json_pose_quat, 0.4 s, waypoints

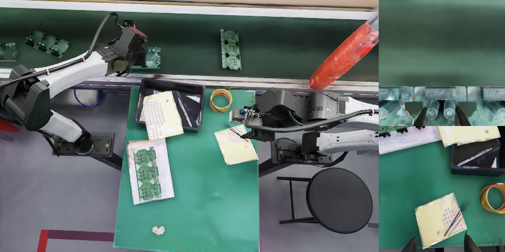R 30 -149 202, 2 56 -83, 100 -3 0, 47. L 332 229 115, 64 -1 -77, 2 -100 3, 26. Camera -198 13 962, 29 1 -96, 4 -100 0
{"right": {"position": [0.030, -0.149, 0.202], "rotation": [0.203, -0.688, -0.664, -0.210], "gripper": 0.047}, "left": {"position": [0.332, 0.229, 0.115], "rotation": [0.012, 0.941, 0.015, 0.339], "gripper": 0.026}}

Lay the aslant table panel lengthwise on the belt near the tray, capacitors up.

{"left": {"position": [0.383, 0.265, 0.089], "rotation": [0.008, 0.954, -0.005, 0.301], "gripper": 0.015}}
